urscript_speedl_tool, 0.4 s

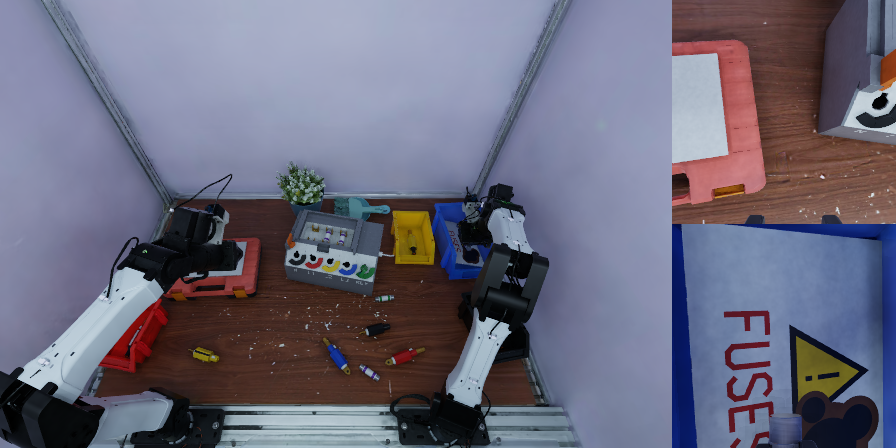R 397 793 600, -2 92 40, 100 2 2, 14. L -257 644 446, 22 77 60, 97 -19 -11, 26. Camera 877, -1 77 64, 100 1 0

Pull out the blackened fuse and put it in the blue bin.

speedl(in_tool([-0.008, 0.000, 0.037, -0.01, 0.00, 0.00]), a=5) # right
rq_move(255) # right
speedl(in_tool([0.000, 0.000, 0.000, 0.00, 0.00, 0.00]), a=5) # left
rq_move(181) # left
